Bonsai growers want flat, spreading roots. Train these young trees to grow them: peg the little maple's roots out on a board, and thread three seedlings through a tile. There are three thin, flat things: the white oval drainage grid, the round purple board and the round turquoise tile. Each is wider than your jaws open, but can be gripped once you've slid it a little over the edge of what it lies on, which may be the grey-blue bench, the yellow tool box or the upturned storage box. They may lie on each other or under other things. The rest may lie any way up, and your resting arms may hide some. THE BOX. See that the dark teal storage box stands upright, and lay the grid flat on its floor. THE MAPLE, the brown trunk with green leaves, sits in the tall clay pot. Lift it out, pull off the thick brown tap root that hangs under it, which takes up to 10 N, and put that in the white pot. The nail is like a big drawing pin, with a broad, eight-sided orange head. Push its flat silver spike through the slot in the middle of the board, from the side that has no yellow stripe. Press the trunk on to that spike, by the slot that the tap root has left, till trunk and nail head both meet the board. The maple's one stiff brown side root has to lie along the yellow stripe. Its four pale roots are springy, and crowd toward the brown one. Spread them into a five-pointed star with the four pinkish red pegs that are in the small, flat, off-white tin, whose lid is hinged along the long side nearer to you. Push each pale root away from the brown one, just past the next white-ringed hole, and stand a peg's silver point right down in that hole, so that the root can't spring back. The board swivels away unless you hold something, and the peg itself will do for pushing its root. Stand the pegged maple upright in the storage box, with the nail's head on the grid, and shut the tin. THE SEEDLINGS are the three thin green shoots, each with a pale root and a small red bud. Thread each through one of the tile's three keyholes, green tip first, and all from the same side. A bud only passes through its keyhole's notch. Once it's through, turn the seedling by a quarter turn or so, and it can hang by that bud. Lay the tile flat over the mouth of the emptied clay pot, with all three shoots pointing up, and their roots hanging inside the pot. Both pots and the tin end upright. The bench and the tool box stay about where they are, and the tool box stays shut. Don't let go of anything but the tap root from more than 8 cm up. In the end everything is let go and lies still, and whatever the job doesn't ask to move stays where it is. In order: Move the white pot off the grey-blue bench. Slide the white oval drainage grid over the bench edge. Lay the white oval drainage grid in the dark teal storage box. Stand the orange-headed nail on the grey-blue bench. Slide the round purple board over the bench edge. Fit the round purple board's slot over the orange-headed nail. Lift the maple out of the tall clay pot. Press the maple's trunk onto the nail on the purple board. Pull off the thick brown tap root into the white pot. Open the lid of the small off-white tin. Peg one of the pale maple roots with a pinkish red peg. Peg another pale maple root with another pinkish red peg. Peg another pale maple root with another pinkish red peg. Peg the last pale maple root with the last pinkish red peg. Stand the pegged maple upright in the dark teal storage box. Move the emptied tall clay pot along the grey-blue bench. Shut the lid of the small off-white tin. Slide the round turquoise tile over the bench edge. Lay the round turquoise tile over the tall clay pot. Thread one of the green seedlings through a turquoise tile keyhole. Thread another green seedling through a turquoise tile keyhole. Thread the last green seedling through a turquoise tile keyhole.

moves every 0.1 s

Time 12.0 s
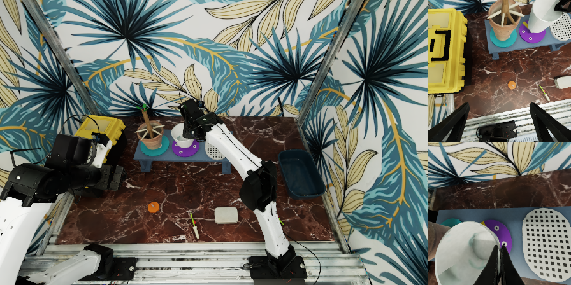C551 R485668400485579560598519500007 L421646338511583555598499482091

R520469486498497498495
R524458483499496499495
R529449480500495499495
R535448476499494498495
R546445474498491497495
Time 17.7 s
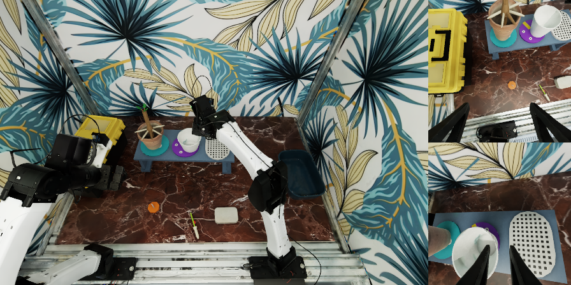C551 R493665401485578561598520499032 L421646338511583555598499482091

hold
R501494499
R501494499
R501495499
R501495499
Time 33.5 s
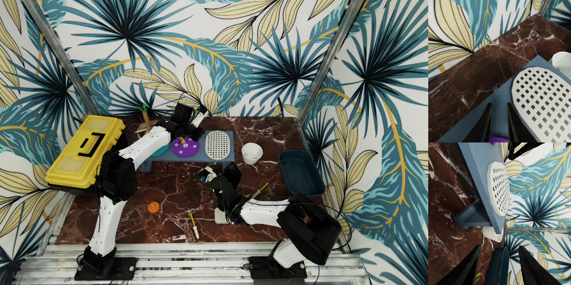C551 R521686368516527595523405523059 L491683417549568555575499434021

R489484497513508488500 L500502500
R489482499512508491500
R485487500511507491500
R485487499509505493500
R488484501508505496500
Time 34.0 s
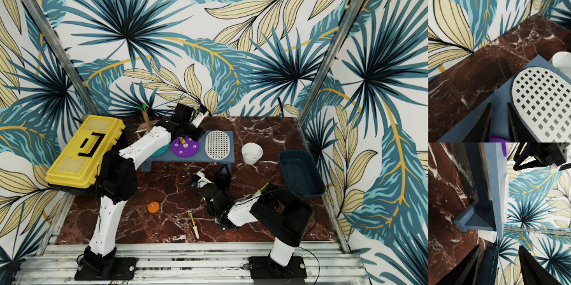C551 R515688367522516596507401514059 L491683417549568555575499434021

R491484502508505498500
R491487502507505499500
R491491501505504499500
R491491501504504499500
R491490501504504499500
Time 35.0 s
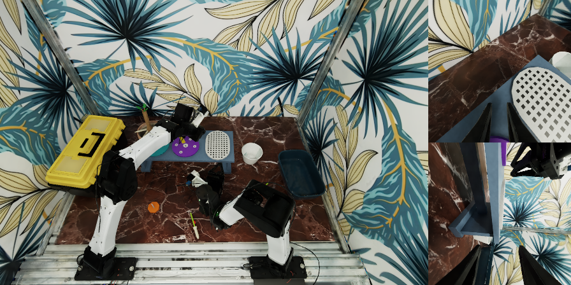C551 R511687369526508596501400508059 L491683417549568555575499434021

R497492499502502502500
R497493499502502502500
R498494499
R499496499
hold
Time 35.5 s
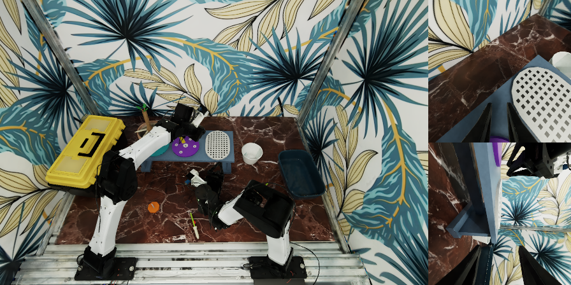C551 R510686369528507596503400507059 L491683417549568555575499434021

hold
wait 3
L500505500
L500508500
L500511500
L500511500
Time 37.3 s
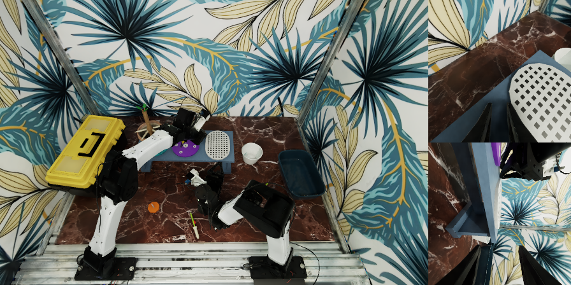C551 R510686368528507596503400507059 L493688417550567555574500433021

L498502499
L498502497
L497502496
L497502496
L497502496
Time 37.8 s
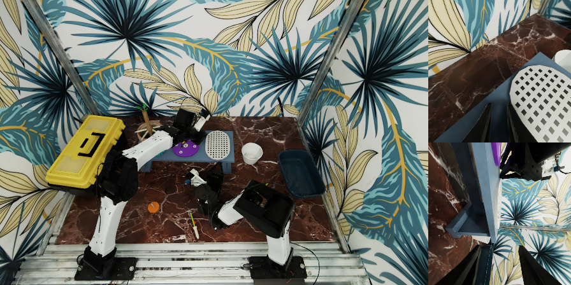C551 R510686368528507596503400507059 L493688417550565556575500433021

L497502496
L497502496
L497502496
L498502497
L498502498
L499502499
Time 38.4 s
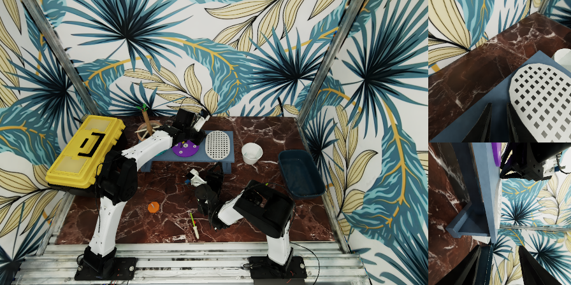C551 R510686368528507596503400507059 L493688416550566556575500434021

L499502499
L499502499
L501503499
L502503498
L503504496
L504505494
L508505491
L511505490
L517505487
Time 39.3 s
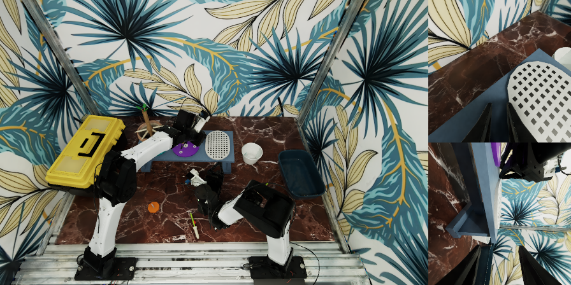C551 R510686368528507596503400507059 L493688415548567557576500435021

L520505485
L520505486
L520505486
L520505487499503499500
L519505488499503499500
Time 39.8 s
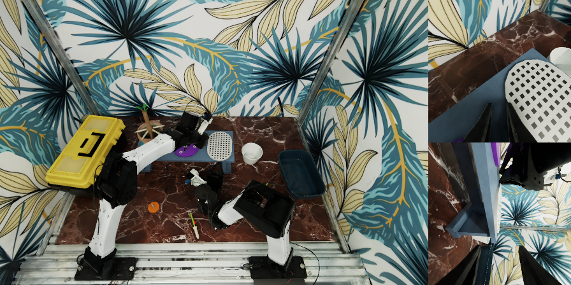C551 R510686368528507596503400507059 L496688411547567557577501436021

L519505488499503499500
L518505489499503499500
L518505489499504499500
L518505489500504498500
L518505489500504498500
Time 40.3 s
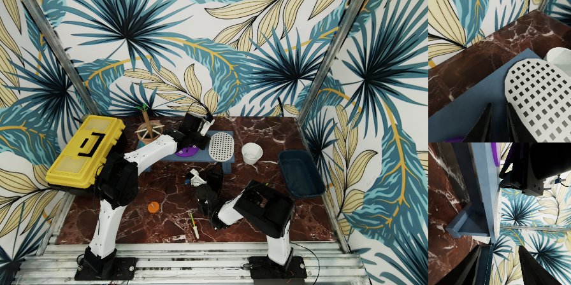C551 R510686368528507596503400507059 L498688410546568557577501436021

L517505489500504498500
L516505491499504499500
L515505492499504499500
L514505493499504499500
L514504493499504499500
L514505493499504499500
L513504494499504499500
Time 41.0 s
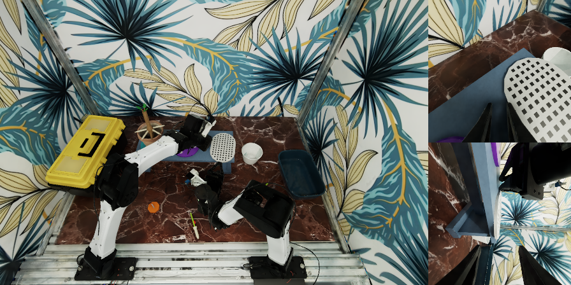C551 R510686368528507596503400507059 L500688408547568557577501436021

L510504496500503499500
L506504499
L502504502
L501504503
L501504503
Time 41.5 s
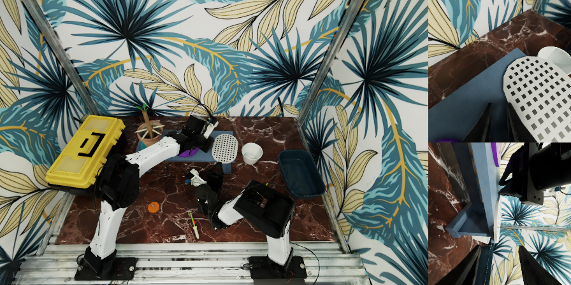C551 R510686368528507596503400507060 L502688406548568556575500434021

L501504503
L500504503
L500504503
L499504503
L498504502
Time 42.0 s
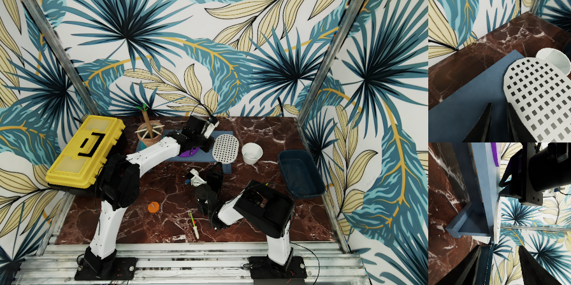C551 R510686368528507596503400507060 L503688407550566555575499433021

L497504502
L497504501
L496504501
L498502499
L500501496500500500500
L502500494
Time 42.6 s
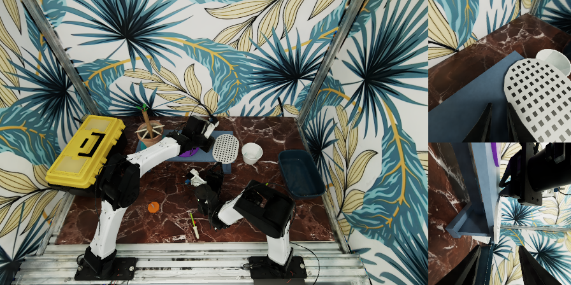C551 R510686368528507596503400507060 L503688407551565556575499433021

L502500494
L502500490
L502500487
L502500486
L501501486497500502500
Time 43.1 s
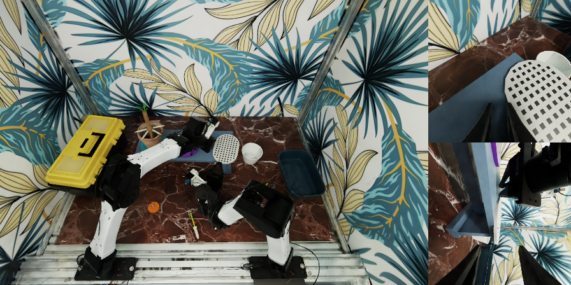C551 R510686368528507596503400507060 L504688408551564558575500434021

L501501486496501502500
L501501486496501502500
L501500486496501502500
L501500486496501502500
L501501487496502502500
L501500489497502501500
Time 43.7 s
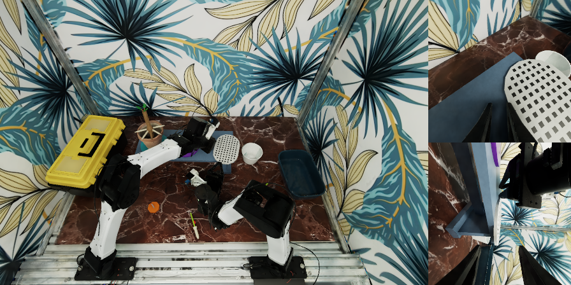C551 R510686368528507596503400507060 L504688406550564558575500434021

L500499491498502501500
L500499495
L499499497
hold
hold
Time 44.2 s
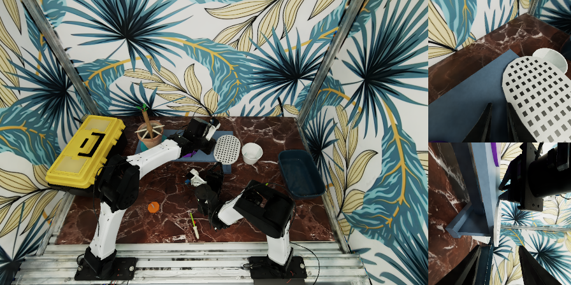C551 R510686368528507596503400507060 L504688404550565557575500434021

hold
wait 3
L498497504
L496494506
L494488507
L493482508
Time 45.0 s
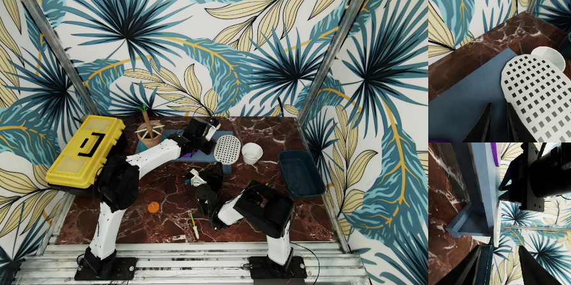C551 R510686368528507596503400507060 L504688403551567554574499432021

L491474511
L490466513503498499500
R498486502500501500522 L493467516505497498500
R496471504500502500522 L495467520508496496500
R496471504500502501512 L497466524511496495500
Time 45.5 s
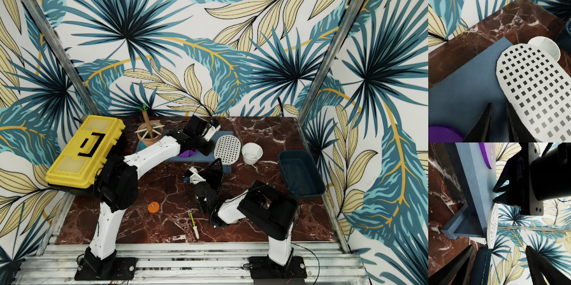C551 R509680369528507596504400506081 L503688399549574547572496431021

R497466505499504500500 L497454519513502495500
R498469505496505497500 L495442513513507496500
R498466506495509496500 L494430506514513497500
R499461506494511497500 L494418502516516496500
R502478502495509496500 L496419509518511494500
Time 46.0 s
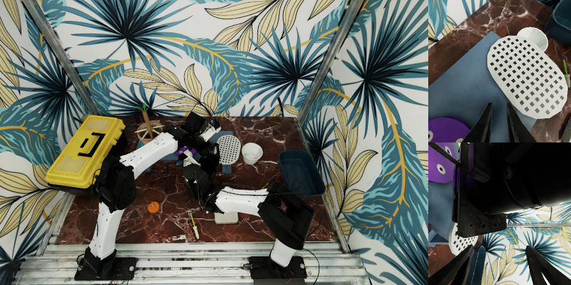C551 R505661373533508594511401504081 L502684394551578537562496421021

R506498498494506494500 L498427516519506492500
R511523494493509492500 L498428514518508492500
R512533495493513494500 L496425509517511494500
R509526496495512496500 L497428513518509493500
R510535495496510496500 L498437517518505492500
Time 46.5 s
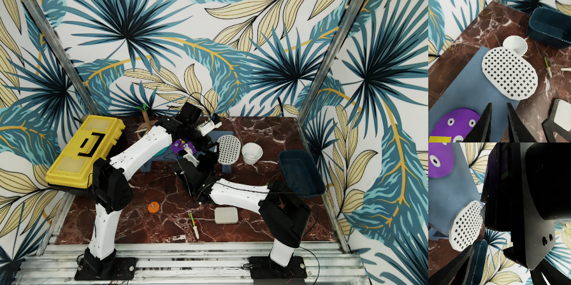C551 R506664373542513590511401509081 L501672390557576531550498413021

R514541492496508495500 L497453519516501493500
R513542492497508494500 L498458521515499493500
R511533494498506495500 L498456524516498492500
R509526495499505495500 L499455525516497492500
R508520496501505496500 L500456524516497492500
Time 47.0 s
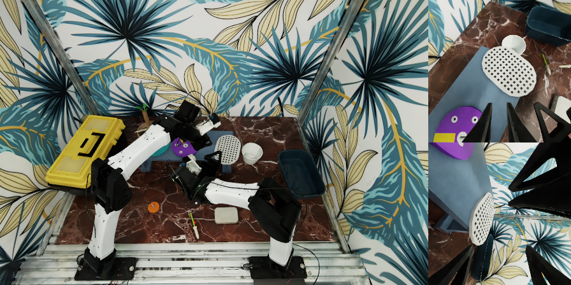C551 R509674371547516587512401512081 L500670391558576531548500412021

R508521496501504496500 L503459521514498492500
R507521496500504494500 L504470515512498494500
R507519496500503494500 L505483511508499496500
R508519496499503493500 L504496508504499498500
R507519496499503493500 L503504505
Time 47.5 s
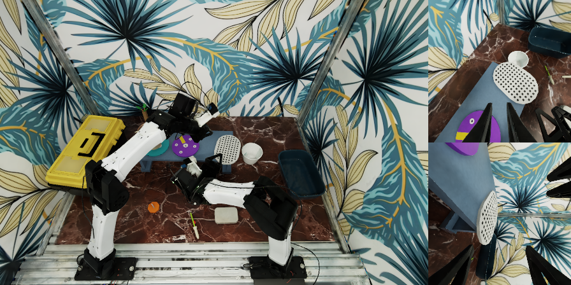C551 R510678371548516586514402511081 L501659395562567541550507413021

R508520496499503493500 L502506502
R508519496499503492500 L501508501
R507515496499503493500 L501509500
R507512496499502492500 L501509499
R507510497499502492500 L500509499
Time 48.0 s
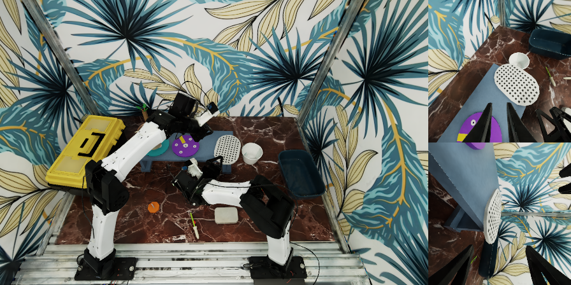C551 R510681370549517586514402511081 L501658396562566542550508414021

R506508498500502493500 L500509499
R506508498500502493500 L500508499
R505508498499502493500 L500506500
R504507498499501495500 L501505500
R503503499500501497500 L501504500
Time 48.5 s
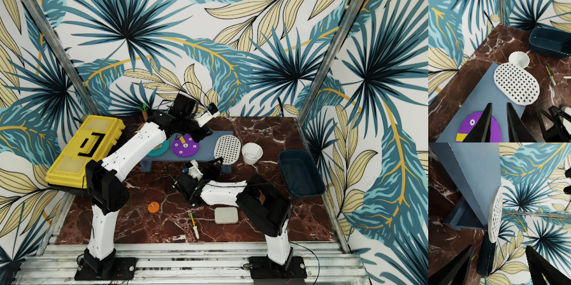C551 R511683370551514585508401512081 L501659396562567541550508414021

R502499499 L501504500
L501504500
L501504500
L501503500
hold
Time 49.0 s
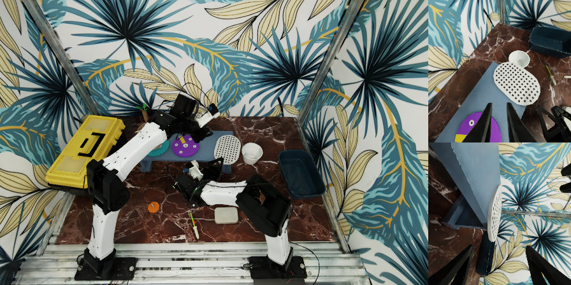C551 R512683370552513585508401511081 L501660396561567541550507414021

hold
hold
hold
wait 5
R503500506
R507500511
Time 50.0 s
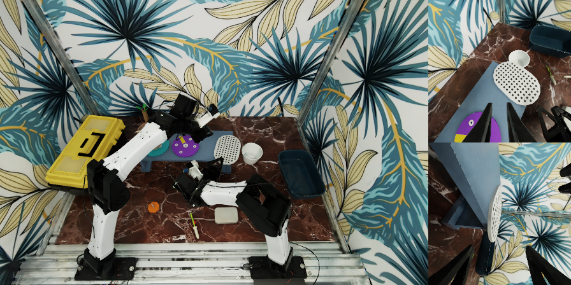C551 R512684370551513585507401511081 L501661396561568541550507414021

R509500513
R509496515 L500498500
R506491516501499504500 L500498500
R503490514501498505500
R502491511501497504500
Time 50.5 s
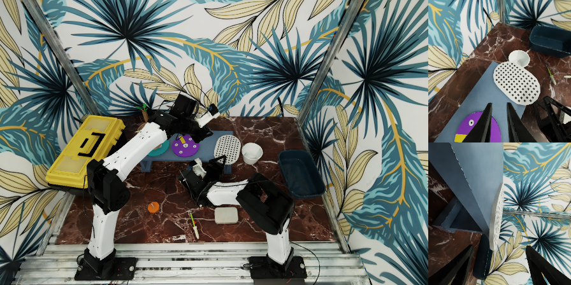C551 R515685374553512584504401512081 L501661396561568541550507414021

R502492510501497504500
R503493510501497504500
R503492511501498504500
R502492509501498504500
R501493506501498504500
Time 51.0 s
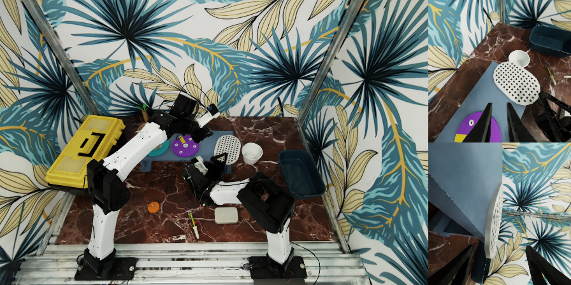C551 R517685377553512584504401512081 L501661396561568541550507414021

R499494504501497504500
R499494503501498504500
R500494503501498504500
R500495503501498504500
R501495502501498504500
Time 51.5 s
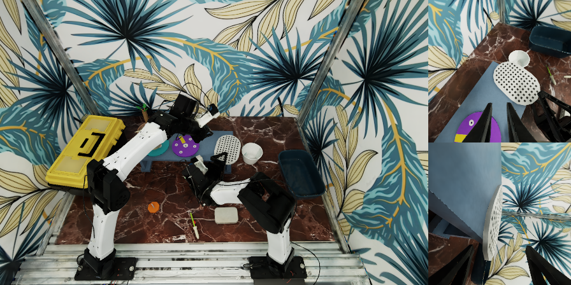C551 R516684377552513585506401512081 L501661396561568541550507414021

R501496502501499503500
R500498501
hold
hold
hold
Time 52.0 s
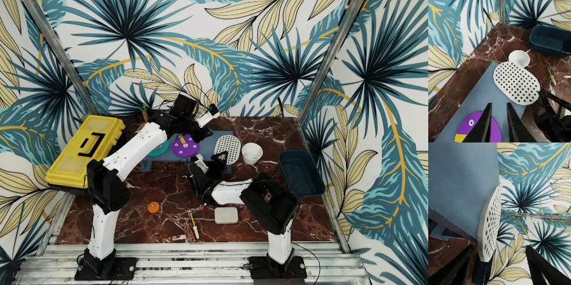C551 R517683378551514585508401512081 L501661396561568541550507414021

R500500500500500500460
R500500500500500500460
R500500500500500500460
R500499500501500500460
R500498500501500500467
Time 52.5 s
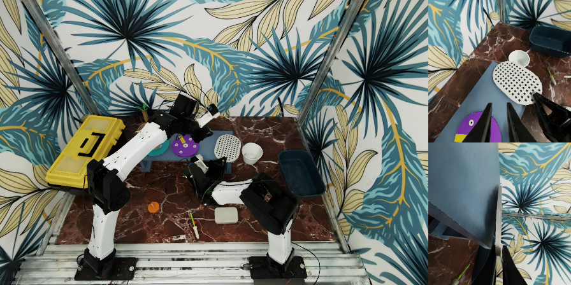C551 R516683378550514585508401512008 L501661396561568541550507414021

R500499500501500500491
R501500500500501500495
R501500499500501500495
R501500499500501500495
R501494500
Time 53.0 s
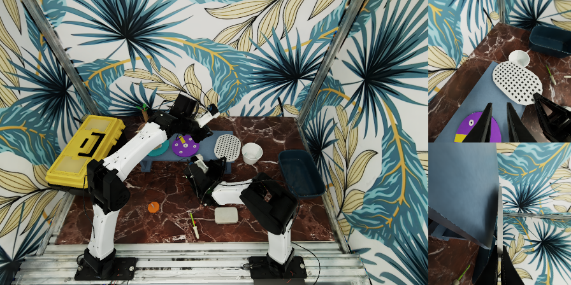C551 R516683378550514585509401511006 L501661396561568541550507414021

R502487500
R502481500
R502476501
R500478502
R499484502
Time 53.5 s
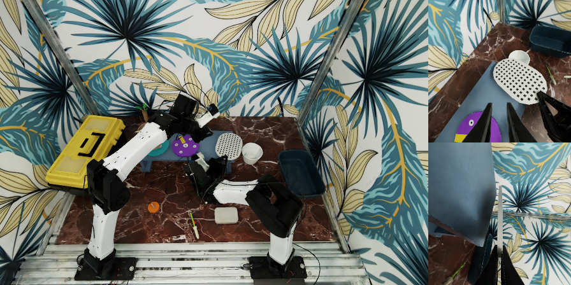C551 R517679377551514585507401512006 L501661396561568541550507414021

R498490502
R498493502
R498492502
R498492502
R498492502
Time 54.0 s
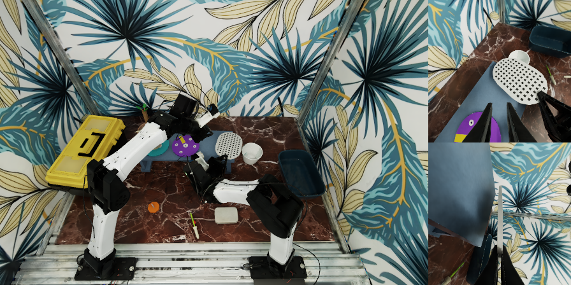C551 R517678378551514585506401513006 L501661396561568541550507414021

R499494501
R500496501
R500498500
hold
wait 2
R508495494499499501495
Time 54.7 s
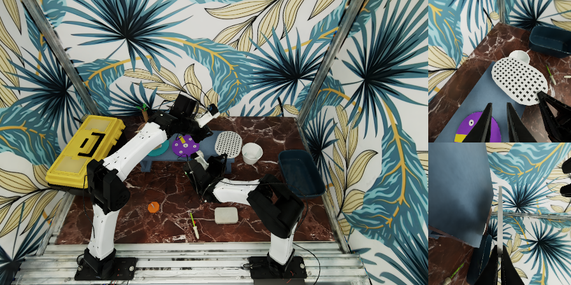C551 R517677378551514585508401512006 L501661396561568541550507414021

R516492488497498501495
R523490484495498501495
R526495482493497500495
R530501481490496499495 L498502499500495500515
R534506479487495499495 L496504498500491499515
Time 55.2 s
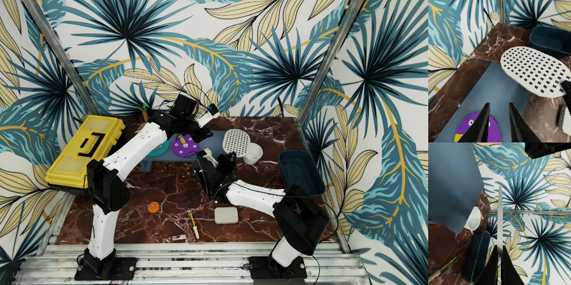C551 R526668372549518586513402513006 L501661396561568541551506414031

R530509483488495498495 L494505498500489500508
R531508484488495499495 L494501497501487499500
R532511485486493499495 L496494497503486498500
R534512485485493498495 L495494496503486498500
R536510486485492499495 L493495496503485498500
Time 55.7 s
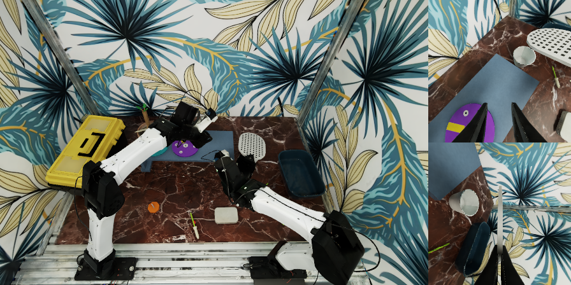C551 R542663367545527585518404521006 L498665393554570547562505422035

R534512487484491498495 L491498496503484498500
R531515489483490498495 L490500496502484498500
R530517490483489498495 L489501494502482498500
R530519492482489499495 L487502493503480497500
R528520494483488499495 L486502492503480498500
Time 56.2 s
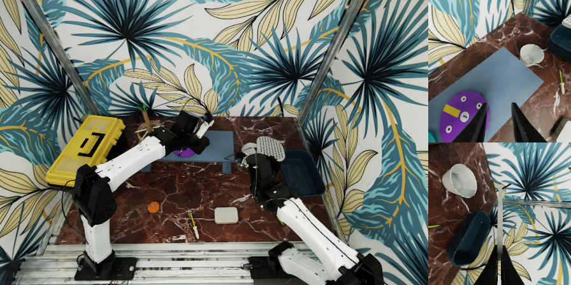C551 R561660363543538582521407532006 L495669389545570555575503434035

R527521496483487500495 L485502491503479498500
R526520499483486501495 L483502491503477497500
R520520501484486501495 L483503491503478497500
R519517504485485502495 L480506489503477498500
R519512508487483504495 L479507488503476498500
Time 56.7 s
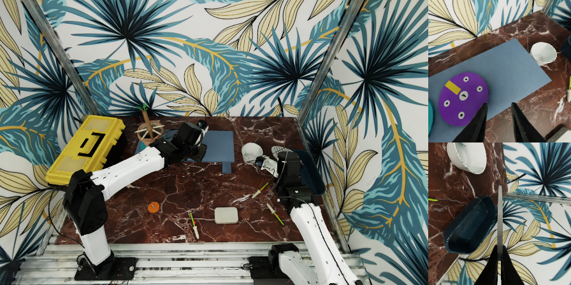C551 R578664360539552576522415547006 L490673384533570563588503452035

R516506510490485504495 L480506489503478498500
R516508513490484504495 L478507486503477498500
R517512515490483504495 L475509484503475498500
R511512514491484504495 L476507486503478499500
R516512515492486504495 L474509484502477499500
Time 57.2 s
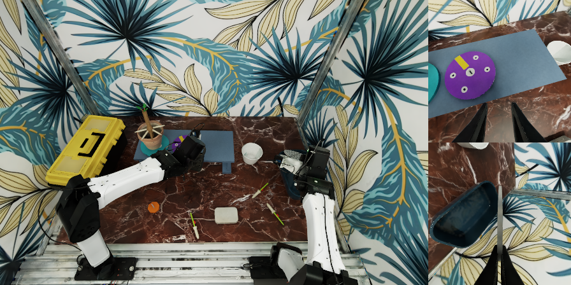C551 R592666361534562570523422558006 L484678377518570569596501473035

R517511518492485505495 L471512482502475499500
R512510518494486505495 L472512483502478501500
R516513518494487505495 L469515478501477502500
R515516519493486505495 L465517475501474502500
R509513518495487505495 L467515478500478503500
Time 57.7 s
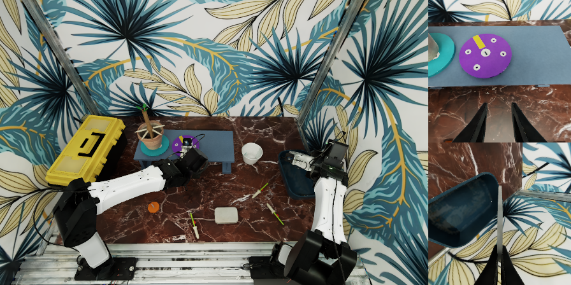C551 R603668366527570566522428566006 L478683369503570571600498497035

R512515518495489504495 L465516475500477503500
R509516518495489505495 L462517473501476503500
R508514517496490505495 L464516475501479504500
R502513513497492504495 L462517472501478505500
R494511508499492504495 L460517471501477504500
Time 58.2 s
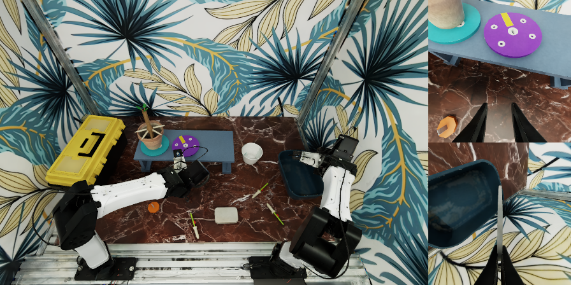C551 R610671370524573564521432570006 L471690360489572568598496521035

R491508507500493504495 L462515473501479505500
R491508507500493504495 L460517470501479506500
R492508506500494503495 L458517469501478506500
R492508506500494503495 L459517470501480507500
R494508506499495503495 L457518468501479507500
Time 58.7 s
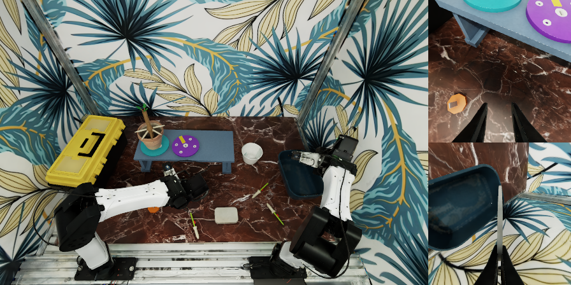C551 R608672370520574565519432571006 L463697350475574562590493544035

R495507505499496503495 L456518467501479508500
R497504503 L456519467501480509500
R498499502 L463513476501486510500
R499497501 L466512479500488510500
R500497500 L468511480500490510500
